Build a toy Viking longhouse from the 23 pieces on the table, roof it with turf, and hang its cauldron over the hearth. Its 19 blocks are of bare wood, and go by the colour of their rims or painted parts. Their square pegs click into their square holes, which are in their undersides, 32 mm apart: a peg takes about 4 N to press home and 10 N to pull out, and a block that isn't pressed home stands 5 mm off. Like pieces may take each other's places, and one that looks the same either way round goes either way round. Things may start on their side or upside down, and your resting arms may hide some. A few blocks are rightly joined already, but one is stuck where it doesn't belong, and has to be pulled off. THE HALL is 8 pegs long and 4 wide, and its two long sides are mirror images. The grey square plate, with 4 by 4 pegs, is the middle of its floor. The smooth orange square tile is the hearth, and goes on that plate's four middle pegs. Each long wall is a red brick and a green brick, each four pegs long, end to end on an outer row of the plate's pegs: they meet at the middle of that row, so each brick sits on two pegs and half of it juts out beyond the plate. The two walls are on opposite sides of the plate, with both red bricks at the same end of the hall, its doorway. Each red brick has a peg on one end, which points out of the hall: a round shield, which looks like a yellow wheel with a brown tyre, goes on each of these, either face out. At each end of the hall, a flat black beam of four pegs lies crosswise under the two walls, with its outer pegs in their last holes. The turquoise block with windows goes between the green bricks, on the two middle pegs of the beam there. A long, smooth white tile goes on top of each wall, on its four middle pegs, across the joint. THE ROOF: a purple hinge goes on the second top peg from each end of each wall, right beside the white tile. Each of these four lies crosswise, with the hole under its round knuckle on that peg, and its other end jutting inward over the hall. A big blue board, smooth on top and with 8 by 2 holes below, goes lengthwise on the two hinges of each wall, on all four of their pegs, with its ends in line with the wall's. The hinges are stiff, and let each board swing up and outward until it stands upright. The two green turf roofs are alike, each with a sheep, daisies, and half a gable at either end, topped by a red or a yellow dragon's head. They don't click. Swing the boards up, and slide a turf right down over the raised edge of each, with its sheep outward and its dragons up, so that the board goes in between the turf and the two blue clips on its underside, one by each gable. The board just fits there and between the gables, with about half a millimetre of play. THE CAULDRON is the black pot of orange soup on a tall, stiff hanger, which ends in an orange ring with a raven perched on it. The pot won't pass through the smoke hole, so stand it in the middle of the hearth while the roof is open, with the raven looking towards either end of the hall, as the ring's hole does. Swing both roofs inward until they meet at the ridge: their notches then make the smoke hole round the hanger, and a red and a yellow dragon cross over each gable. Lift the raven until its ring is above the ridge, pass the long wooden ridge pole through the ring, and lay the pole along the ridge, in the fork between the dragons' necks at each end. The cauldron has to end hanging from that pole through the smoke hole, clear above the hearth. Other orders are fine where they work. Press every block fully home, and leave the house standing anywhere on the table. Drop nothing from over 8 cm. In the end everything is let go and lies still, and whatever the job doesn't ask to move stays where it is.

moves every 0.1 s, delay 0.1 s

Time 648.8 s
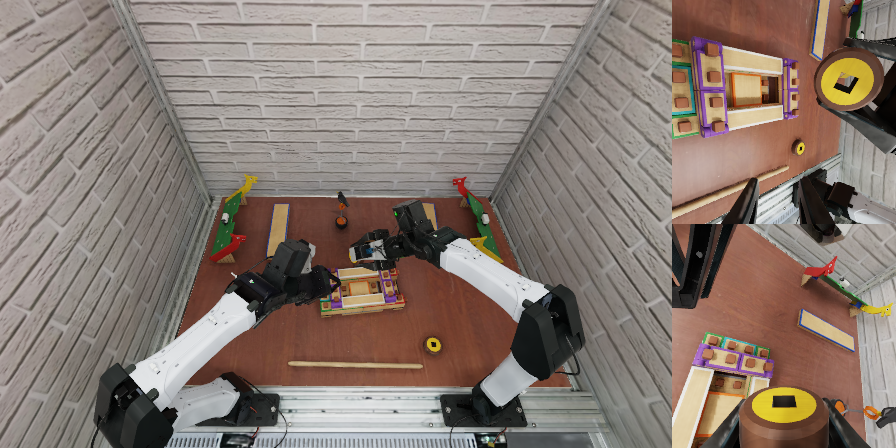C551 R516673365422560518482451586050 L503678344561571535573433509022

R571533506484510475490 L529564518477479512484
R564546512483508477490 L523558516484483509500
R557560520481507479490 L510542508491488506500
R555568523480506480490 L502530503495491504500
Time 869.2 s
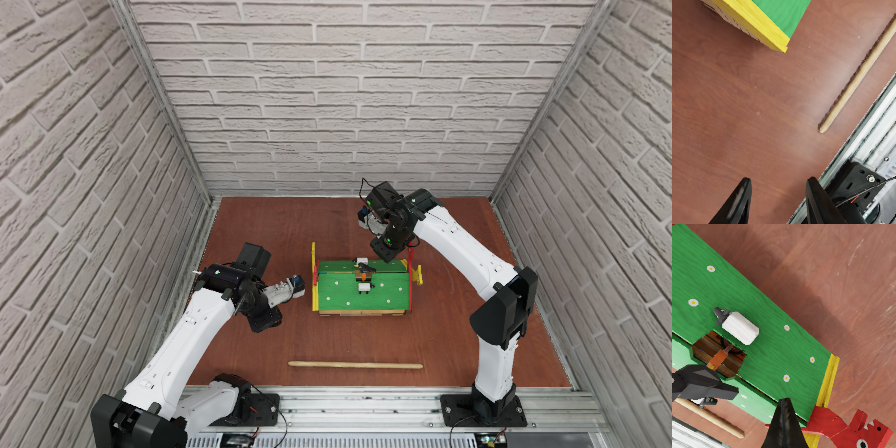C551 R533673370490597524573491568000 L464690326521597510542500409037

R470462497504450512540 L521553458499538513500
R481489477499446509532 L511544474501526509500
R486508467497443508507 L505537486503517506500
R490525467496453507500 L501526498503508504500
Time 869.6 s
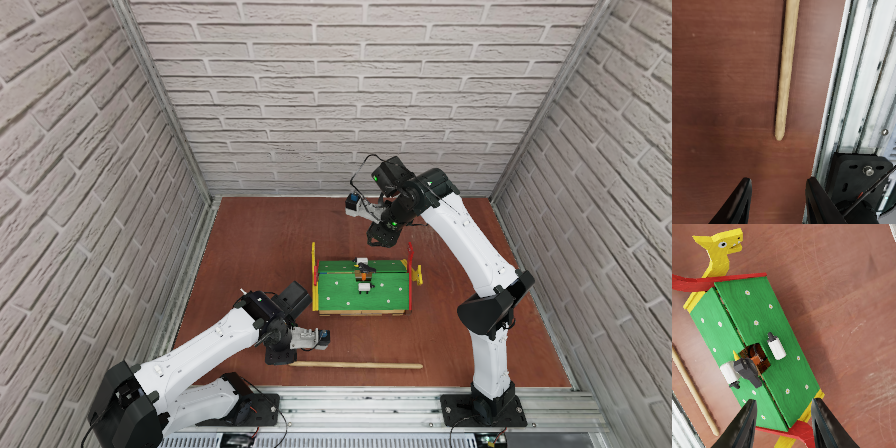C551 R525661368468593518537495593043 L472706311511599498503498400037

R491522474499463509500 L499521502503504503500
R489511490503476510500 L499514502502502502500
R487504503506486510500 L498511501501502502500
R488501510507492508500 L497508499500502503500
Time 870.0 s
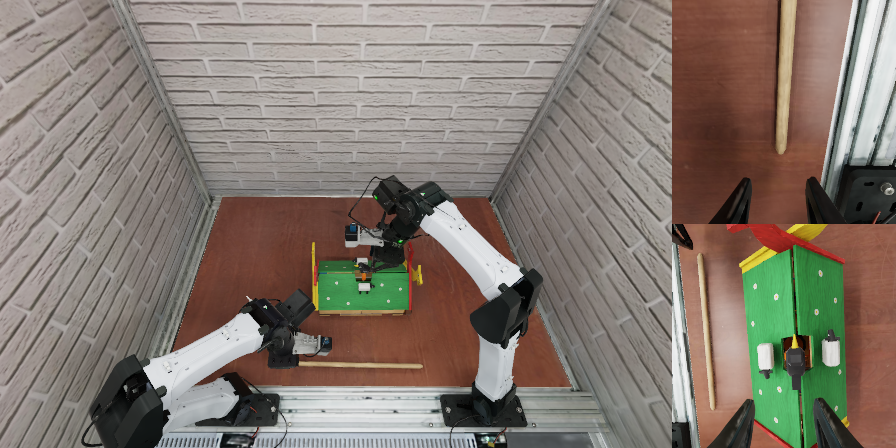C551 R524670358463593498505504600044 L472711311511599500500500400037

R491501510505496506500 L496506499500502503500
R493497509505497505500 L495506497499502504500
R494495508505498505500 L494506497499502504500
R496496507504498504500 L494506496499501504500
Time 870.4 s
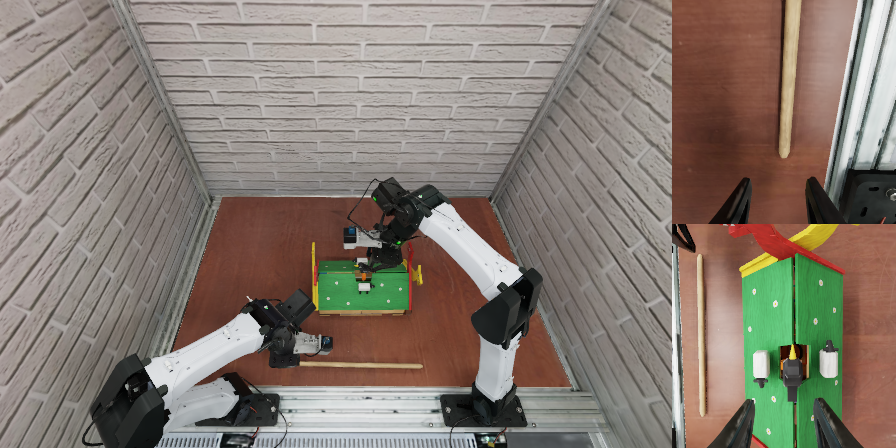C551 R523672359461592498501502600044 L473711312512599501499501400037

R496496507503499504500 L494506496499501504500
R496495507503499504500 L494506496499501504500
R496495507503499504500 L494506496499501504500
R496495507503499504500 L494505496499501504500
R497495507503499504500 L494505496499501504500
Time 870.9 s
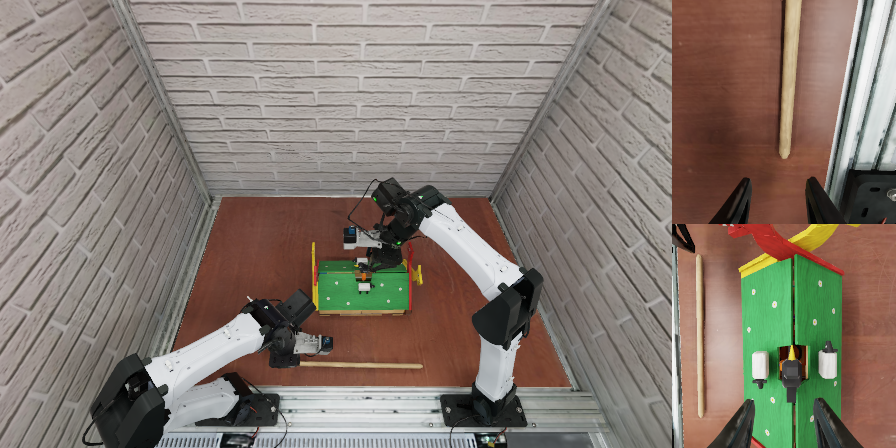C551 R523672359461592499501502600044 L473712312511599501499501400037

R496495507503499504500 L495504497499501503500
R497496505503499503500 L495504497499501503500
R497496505502499503500 L495504497499501503500
R498496504502499503500 L495504497499501503500
